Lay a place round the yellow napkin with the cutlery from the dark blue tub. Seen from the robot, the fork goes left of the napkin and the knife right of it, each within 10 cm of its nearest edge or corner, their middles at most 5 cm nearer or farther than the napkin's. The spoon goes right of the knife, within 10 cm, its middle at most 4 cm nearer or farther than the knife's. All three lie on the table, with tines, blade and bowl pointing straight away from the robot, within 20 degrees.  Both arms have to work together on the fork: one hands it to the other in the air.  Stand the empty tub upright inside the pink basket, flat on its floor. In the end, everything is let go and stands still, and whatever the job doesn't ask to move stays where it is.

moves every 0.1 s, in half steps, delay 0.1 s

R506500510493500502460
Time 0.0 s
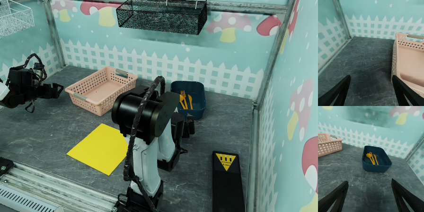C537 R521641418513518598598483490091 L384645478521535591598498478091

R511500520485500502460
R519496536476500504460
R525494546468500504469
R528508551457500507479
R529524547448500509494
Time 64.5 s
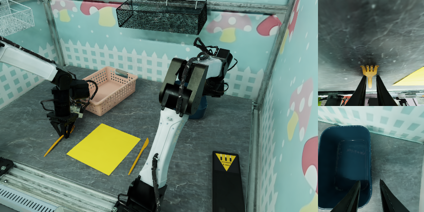C537 R557644457501582557600505492040 L411667417492596472594497465022

R494524498500494515500 L490506499
R490522497500494515500 L490506499
R490520499500494515500 L490506499
R490520499500494515500 L490506499
R492520500500494515500 L490506499
R492520498501494513500 L490506499
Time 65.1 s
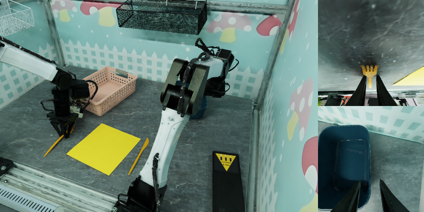C537 R557646457498583556599507493040 L411667417492596472594497465022

R492512498501496511500 L490506499
R494502500500496506500 L490506499
R493498502 L490506499
R496500501 L490506499
L490506499
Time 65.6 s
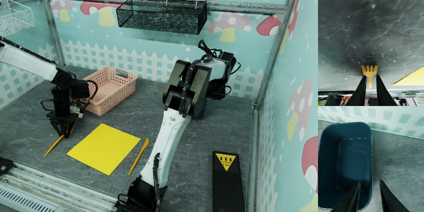C537 R557647457493582556599512495040 L411667417492596472594497465022

L490506499
L490506499
R503518513501502498500 L490488499
R505534528501504498500 L490472499
R505544536 L493444502501502504500
R508542539501506498500 L500418508504502501500
R503526536503504497500 L520404526514504493524
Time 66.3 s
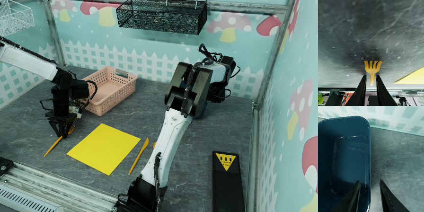C537 R557655459492583554599514494040 L410664416489595470594500465022

R503510534506504493500 L529398539520504487524
R505498526506506493484 L539402548527506484512
R509492521506506493484 L544410553530508481500
R508494517503506495492 L545416556532508482500
R508494515503506495500 L547416558532508480500
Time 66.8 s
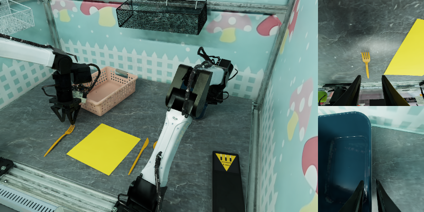C537 R557656462492583556599513495025 L417651425497598481593496463045

R507496514503506495476 L550414561535508478500
R507496512502504494476 L553414564535508476500
R504486509501504496492 L552418562535508478500
R502478509 L547424556532508480500
R499474504 L541436548529508483500
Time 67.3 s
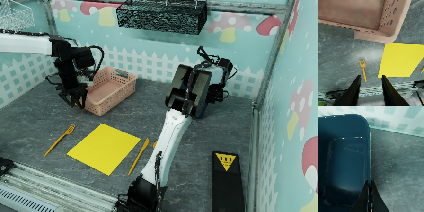C537 R558656463495583556599511493004 L426640435508600497591492458045

R498464501 L533448540524506486500
R496458499 L528456534520504487500
R495456497 L525462530518504488500
R495458497 L526464528518504488500
R493466494 L526464526516504488500
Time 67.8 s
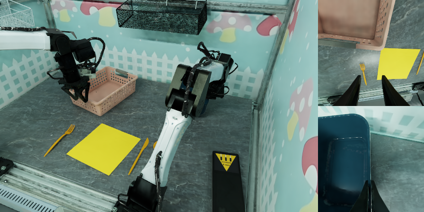C537 R558651464496583556599510492004 L428637438510599502589492456045

R493466494 L526464526516502488500
R495464497 L528462526518502488500
R495464497 L528464526518502488500
R495466497 L526464526516502488500
R495476497 L524466525516502488500
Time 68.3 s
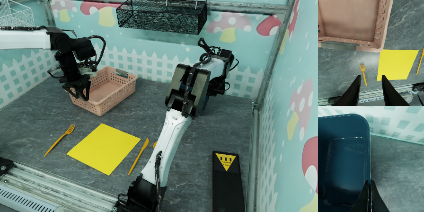C537 R558647464496583556599510492004 L429635439511599504589492455045

R493482494 L523468523514502487500
R495482497 L523468521513502489500
R494484498 L523468521513502489500
R496482499 L524468519513502489500
R496482499 L516474517513500491500
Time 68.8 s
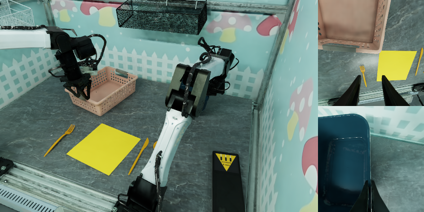C537 R558647463495583555599511492004 L431634440514599507588491454045

R496482499 L510482511508500494500
R496484501 L505486505505500495500
R498486501 L504488501
R498486501 L502490501
R498486501 L501490498
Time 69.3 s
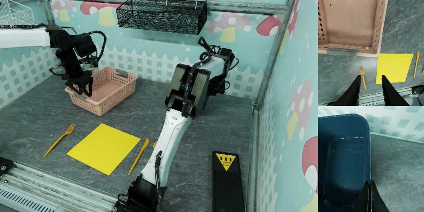C537 R558646463495583555599511492004 L432633442515598510588491454045

R498488501 L501490498
R498488501 L501492498
R498488501 L501494498
R498488501
R498488501
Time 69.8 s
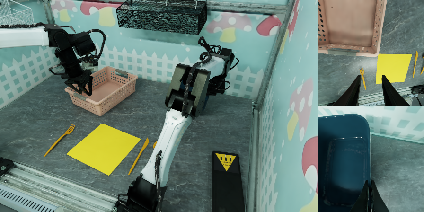C537 R558646463495583555599511492004 L432632442516598510588490454045

R498488501
R500490500
R500492500
hold
hold
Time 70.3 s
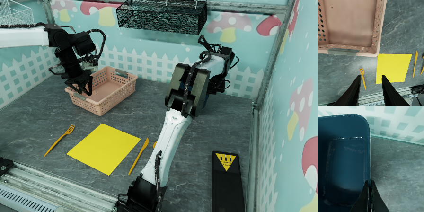C537 R558644463495582556599511492004 L432632442516598510588490454045

R500504500
R500504500
R500504500
hold
R481496493500504500497 L509496505502500499500
R463488484500508500497 L520492511505502497500
R440478476500514500497 L530490520508502494500
R433464478502518494497 L533496525509502496500
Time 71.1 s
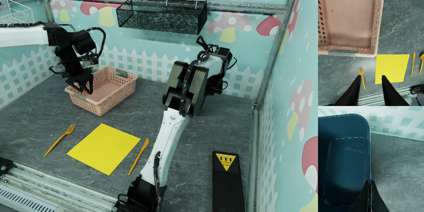C537 R551644460493584555599514490004 L435628443520597513587488453045

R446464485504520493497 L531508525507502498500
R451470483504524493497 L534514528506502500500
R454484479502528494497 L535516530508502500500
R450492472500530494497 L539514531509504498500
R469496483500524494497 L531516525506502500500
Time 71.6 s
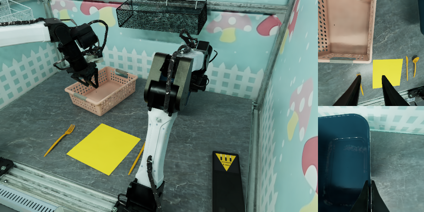C537 R534637454499583556597513482004 L441625447525595519586487451045

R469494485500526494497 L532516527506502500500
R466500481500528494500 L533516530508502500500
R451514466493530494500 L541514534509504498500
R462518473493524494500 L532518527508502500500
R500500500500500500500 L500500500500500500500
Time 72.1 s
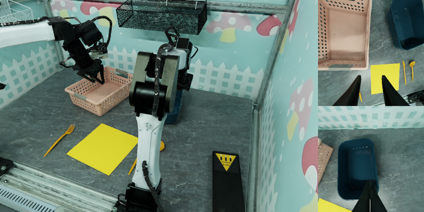C537 R520632450504582557595514474000 L446623451529593523585486450045

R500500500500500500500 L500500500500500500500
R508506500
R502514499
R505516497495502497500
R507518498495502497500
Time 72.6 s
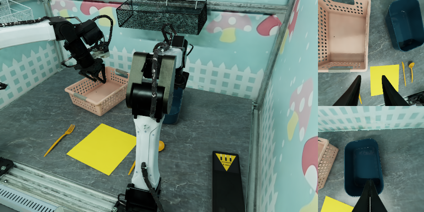C537 R520630451502581559595516474000 L447623451529593524585486449045

R507518498495502497500
R507518498495502497500
R516520502488498497540
R525522507482494497540
R539538517472488497525
R547560519463484498500
R545584508463486500500
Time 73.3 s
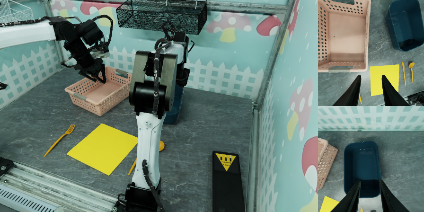C537 R523629456502584555597513477040 L447623451529593524585486449045

R533592492465486501500
R517584484470488502500
R513564489479488503500
R514548495485492502500
R514544495489494503500
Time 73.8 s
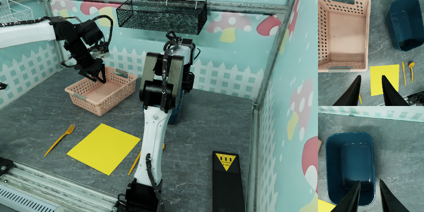C537 R527640456500590543598509481040 L447623451529593523585486449045

R514542495489496503500
R512544495489496503500
R512546495489496503500
R512548495489496503500
R514546495491498504500
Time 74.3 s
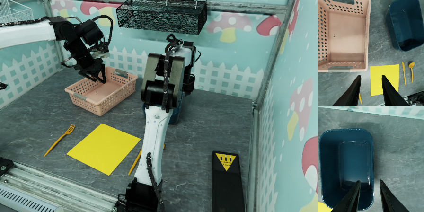C537 R527643456499591540598509482040 L447623451529593523585486449045

R514540495491498504500
R511534497493498504500
R509530496493498502500
R509528496495498503500
R509526496495498503500
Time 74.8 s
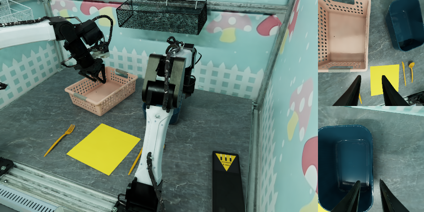C537 R528645456499592539598509482040 L447623451529593523585486449045

R509526496495498503500
R509526498495498503500
R504520499
R500508500
R499496502
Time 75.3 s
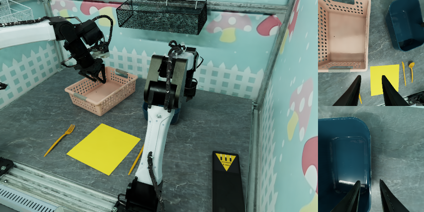C537 R529649455497593537598509483040 L447623451529593523585486449045

R499492502
R499492502
R500494500
R500496500
hold
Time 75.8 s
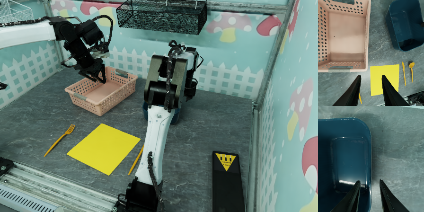C537 R529649456497593537598509483040 L447623451529593523585486449045

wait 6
R500516508501504502500
R499534518503508505500
R498542522503508505500
R496552522501506504500
R494548513499504504485
R494538507499502504485
R495528503499502504491
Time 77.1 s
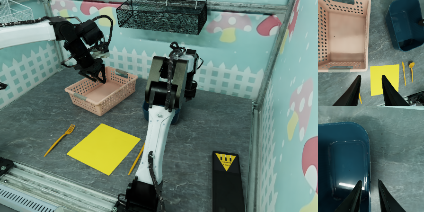C537 R530652459498592540598510482025 L447623451529593523585486449045

R494528500
R492530498
R493530496495502503500
R495528497495502503500
R497520497
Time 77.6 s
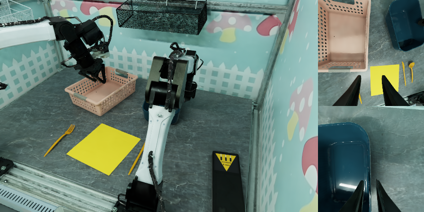C537 R530654459497592540597511481025 L447623451529593523585486449045

R499510498498502501476
R498502499500500500476
R500498500500500500492
hold
hold
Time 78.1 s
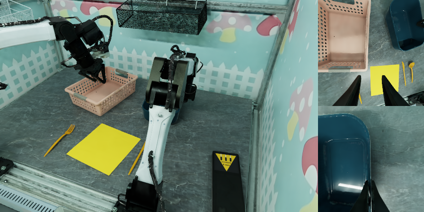C537 R530655459497592539597512480004 L447623451529593523585486449045

hold
R500486500
R500474500
R499440498
R500410500
R501420502
R500446500
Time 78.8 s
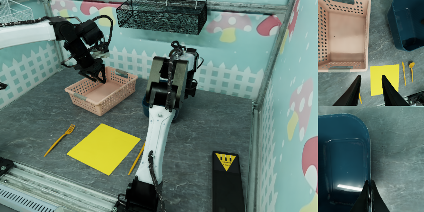C537 R530647460497592540597512480004 L447623451529593523585486449045

R496480491
R497486489
R499482498
R500482500
R501482502
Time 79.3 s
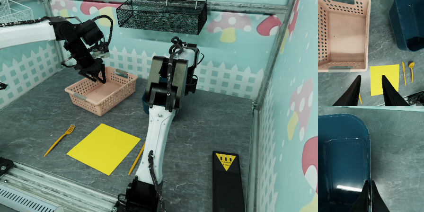C537 R529647458496593537597512480004 L446623451529593523585486449045

R501480504
R503480505
R501484504
R501488502
R500492500
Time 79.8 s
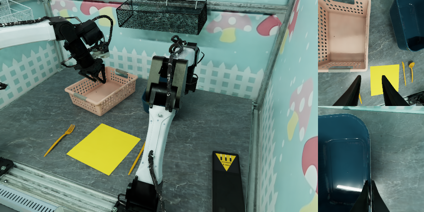C537 R529645459496593538597512480004 L446623451529593523585487449045

R500492500
R500492500
R500492500
R500492500
R500492500
R500492500
R500494500
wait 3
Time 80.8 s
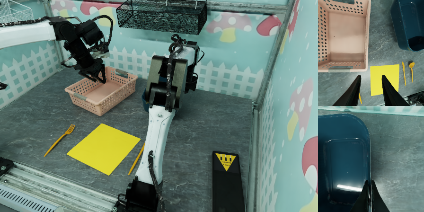C537 R529644459497592539597512480004 L446623451529593523585487449045

R500504500
R500504500
R500504500
R477498484500506500497 L516504502502498499500
R457490468498514499497 L534510505505494497500
R436486454498520499497 L550514507507492496500
R428480460502524501497 L565516513510490494500
R432484461504528501497 L570510519515488492500
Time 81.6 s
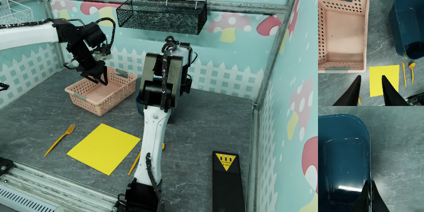C537 R520642451499593536596511476004 L450626450527593524586488450045

R461494477504526501497 L553498520513488491500
R464504474502528501497 L558498522515486490500
R458510470500530500497 L568500524516486488500
R457514466500528500497 L570504525515486490500
R469506483502520501497 L570516525515486490500
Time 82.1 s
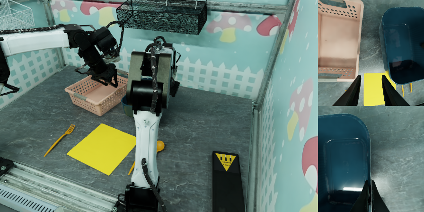C537 R508642442503594535593510464004 L460629451529591530587488453045

R494502500504516499497 L563522529515486492500
R508504508504514499497 L550516528513488491500
R511508507502512499497 L544516528511490490500
R509508505500508500497 L536512528511492490500
R509508505500508500497 L533508525511494490500
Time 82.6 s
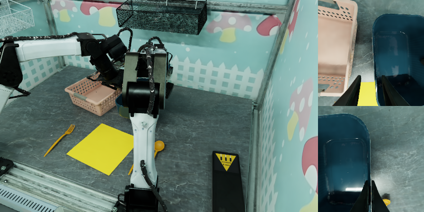C537 R506641442505593537591511460004 L467635454528590534589489456045

R508508502 L531510525508494492500
R505508503 L527510524508494494500
R504508501 L523512523506494493500
R502508499 L521510522506494493500
R502508499 L521506522506494493500
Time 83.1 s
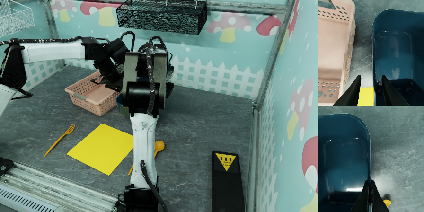C537 R506641443506592538590511458004 L469638456529589535589489456045

R502508499 L521512522506496493500
R502508499 L520510520505496495500
R502508499 L518504517506496493500
R501508498 L515500514505496495500
R500508500 L515498514505496495500
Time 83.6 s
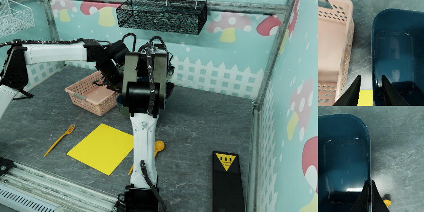C537 R507641442506593537590511458004 L471640456529589535589488456045

R498506499 L513498514505496495500
R498506499 L513498514505496495500
L511496513505496495500
L508494510505496495500
L506492508
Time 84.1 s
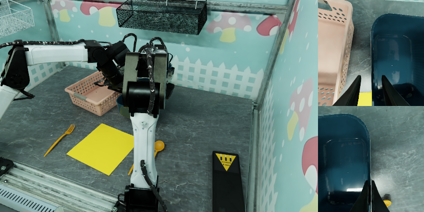C537 R507642442506593537590511458004 L472640458530588537589488457045

L503494503
hold
hold
hold
hold
L501498498499500502472
